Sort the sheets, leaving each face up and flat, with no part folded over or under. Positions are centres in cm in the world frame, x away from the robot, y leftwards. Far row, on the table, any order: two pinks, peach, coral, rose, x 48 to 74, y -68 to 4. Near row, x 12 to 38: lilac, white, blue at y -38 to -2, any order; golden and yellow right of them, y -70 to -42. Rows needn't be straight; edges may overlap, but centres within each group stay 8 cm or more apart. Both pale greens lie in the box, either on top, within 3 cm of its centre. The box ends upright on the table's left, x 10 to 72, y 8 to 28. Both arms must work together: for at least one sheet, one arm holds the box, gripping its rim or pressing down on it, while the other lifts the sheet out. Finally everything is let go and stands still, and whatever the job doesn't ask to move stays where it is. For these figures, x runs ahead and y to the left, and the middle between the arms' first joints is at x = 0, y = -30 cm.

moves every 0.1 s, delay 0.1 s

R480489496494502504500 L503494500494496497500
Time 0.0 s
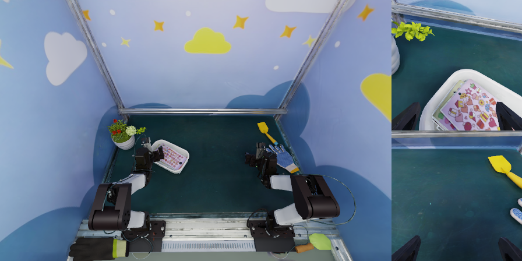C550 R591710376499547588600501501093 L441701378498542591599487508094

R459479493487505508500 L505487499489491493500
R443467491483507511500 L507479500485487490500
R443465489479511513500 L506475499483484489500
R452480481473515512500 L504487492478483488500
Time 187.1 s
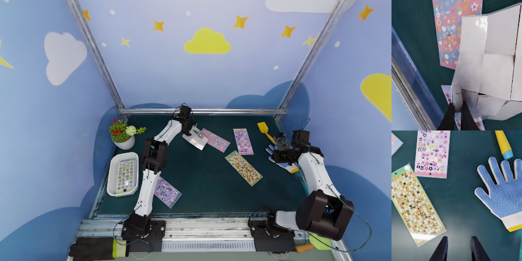C550 R609690357495590544600501510028 L501714416540583540448556436009

L481474490513501494500
L480472491514501494500
L479478491514501494500
L481487492513501495500
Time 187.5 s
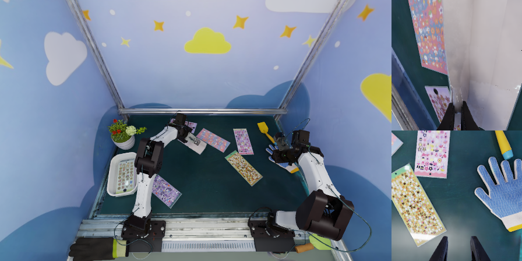C550 R609690357495590544600501510028 L495716409542580543450560437009

L481494490511501495500
L483494492511501496500
L484491493511502496500
L486487495512502496500
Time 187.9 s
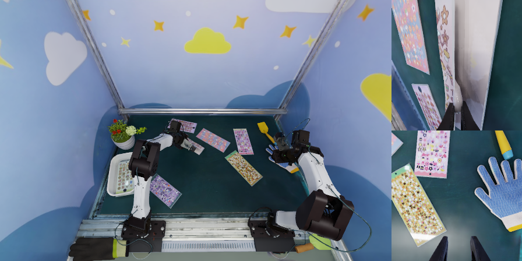C550 R609690357495590544600501510028 L489724403543579544451562438009

L486487495511502496500
L489486497509501497500
L491486500507500498500
L493486501505500500500
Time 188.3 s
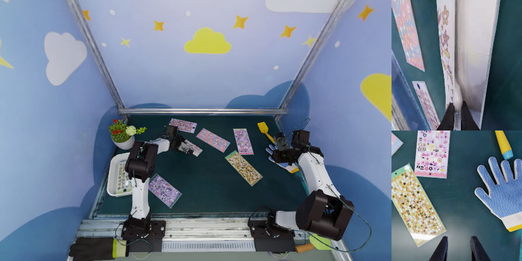C550 R609690357495590544600501510028 L487724401546574548452567443009

L493485501504500500500
L493485501504500500500
L493485501504500500500
L494486501503500500500
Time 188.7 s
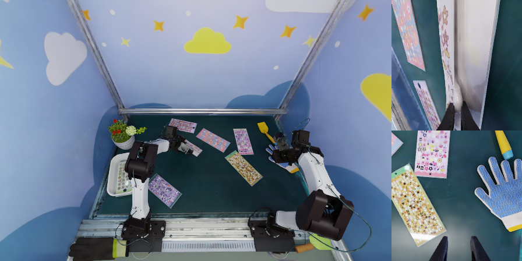C550 R609690357495590544600501510028 L487724401546574549452568444009

L497488502
L500493501
hold
hold
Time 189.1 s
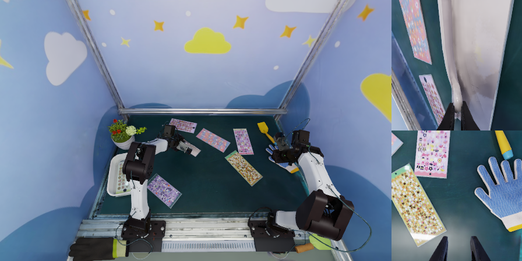C550 R609690357495590544600501510028 L485720402546572551452569446009

hold
hold
hold
hold
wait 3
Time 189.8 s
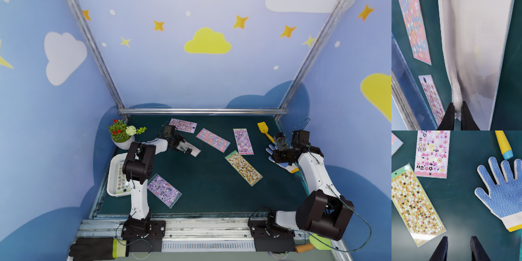C550 R609690357495590544600501510028 L485721402546572551452569445009

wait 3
L501488502498500502500
L502477503496500504500
L504466506495500506500
L503462506494499507500
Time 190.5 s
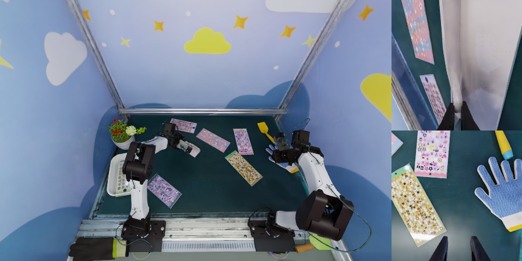C550 R609690357495590544600501510028 L486717403546574549452567444009

L505465503493499507500
L505469502492499508500
L506476502492498507500
L506485504492498507500
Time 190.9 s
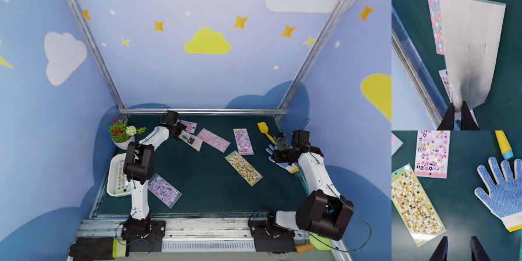C550 R609690357495590544600501510028 L489700408544575548449566444009

L508503506491498506500
L510517509490497505500
L512524512492497504500
L514523516494497502500
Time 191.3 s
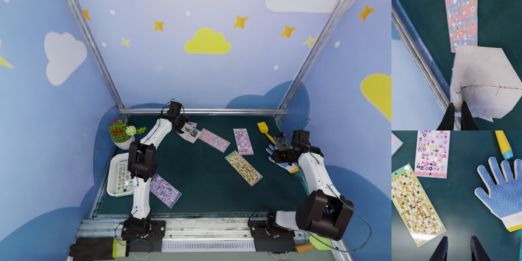C550 R609690357495590544600501510028 L494693413543577546447563443009

L516520519497497501500
L518517522499497500500
L518517523499497500500
L519517524499497500500
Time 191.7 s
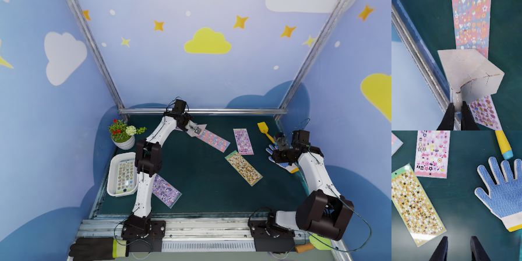C550 R609690357495590544600501510028 L499693418545576547448565444009

L512518516498496501500
L504520507497496502500
L499520501496496502500
L498518502497496502500
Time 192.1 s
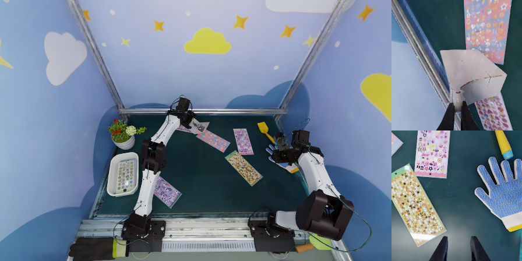C550 R609690357495590544600501510028 L504694423546575548449566445009

L498518502497497502500
L498518502497497502500
L498517502497497502500
L499515501497498502500
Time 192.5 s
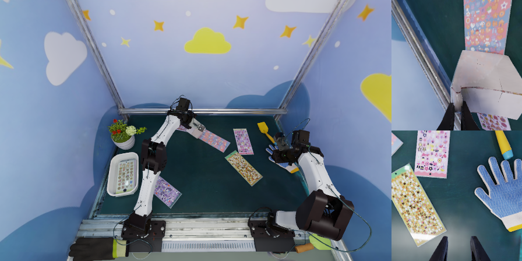C550 R609690357495590544600501510028 L503695423544576548450565443009

L500510501
L501504500
hold
L501493500
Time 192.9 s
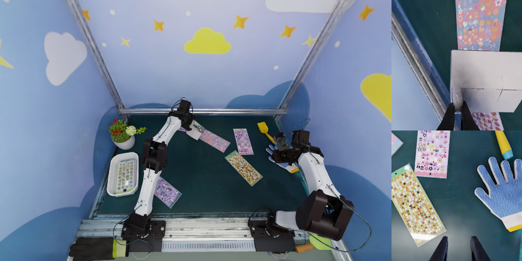C550 R609690357495590544600501510028 L503700423542578546450563441009

L501491501
L500493501
L500494501
L500495500
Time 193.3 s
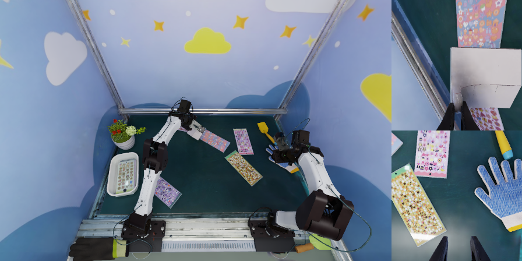C550 R609690357495590544600501510028 L503699423542578547450563441009

L500496500
L500497500
L500497500
L500497500
R486504503505493503500 L500497500
R472509505509485505500 L500497500
R459512507513478508500 L500497500
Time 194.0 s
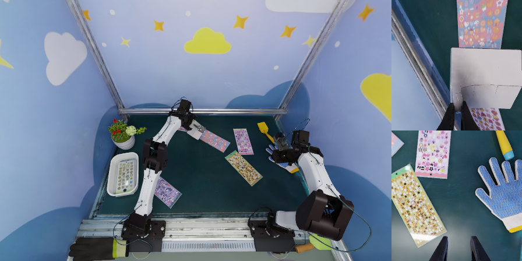C550 R607692358493589545599502512028 L503699423542578547450563441009

R453509510516474509500 L500497500
R453504515519473509500 L500497500
R452503516521473509500 L500497500
R452502516522473509500 L500497500
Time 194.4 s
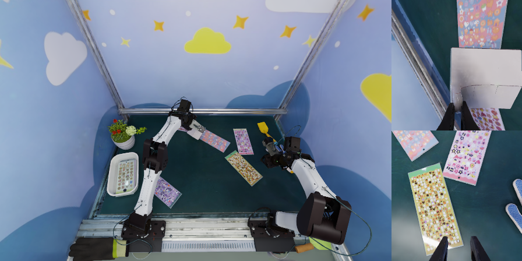C550 R594698358474583549593509535028 L503699423542578547450563441009

R452501515522472510500 L500497500
R452500516522472510500 L500497500
R452501515522472510500 L500497500
R451505513521472510500 L500497500
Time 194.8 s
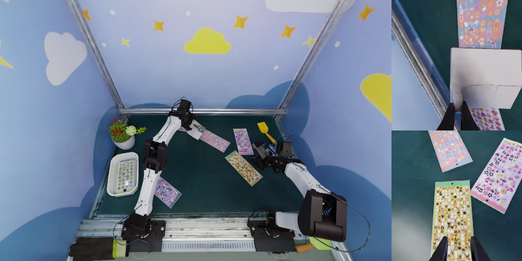C550 R580701361454571553580509559028 L503699423542578547450563441009

R451504512521472511500 L500497500
R466499510517480508500 L500498500
R480493508513488506500 L501497500
R491490505509493503500 L501497500
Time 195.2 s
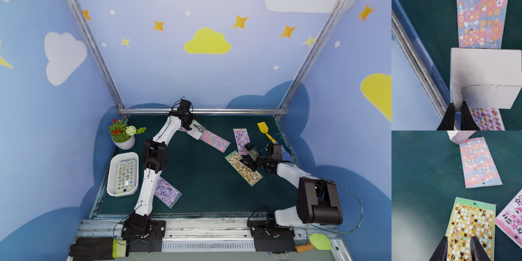C550 R568705363436559549564505577028 L503699423542578547450563441009

R494493502506496502500 L501497500
R495496500503497502500 L500497500
R496497499502497502500 L500498500
R497498498501497502500 L500498500
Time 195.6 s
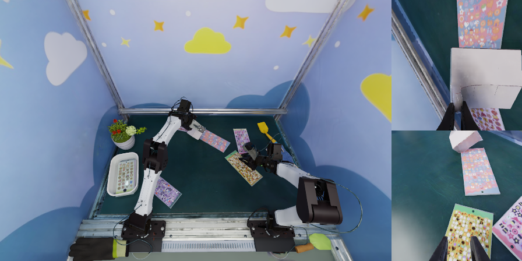C550 R567703364434556550562502579028 L503699423542578547450563441009

R498500498
hold
R500502500
R501502500
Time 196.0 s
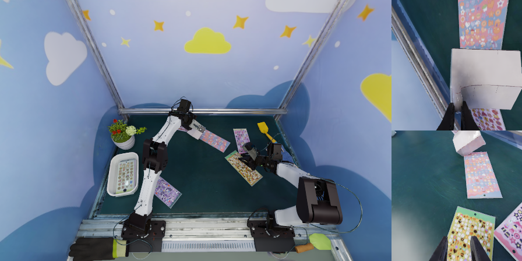C550 R566703364432555549560502580028 L503698423543577547450564441009

R501502500
hold
hold
L496492493
L492484486
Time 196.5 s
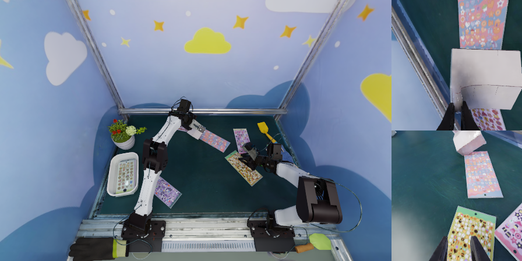C550 R566703364432555549560503580028 L503698423543577547450564441009

L489484467499500501500
L489487454498500502500
L489496444497500503500
L491501444497500504500
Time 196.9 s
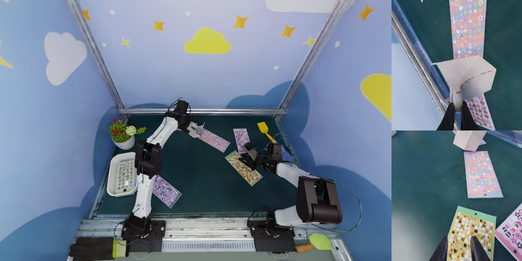C550 R566703364432555549560503580028 L498691409542579545449561440009

L493507442497500505500
L492509442496499505500
L490510442496498506500
L488508443496496506500
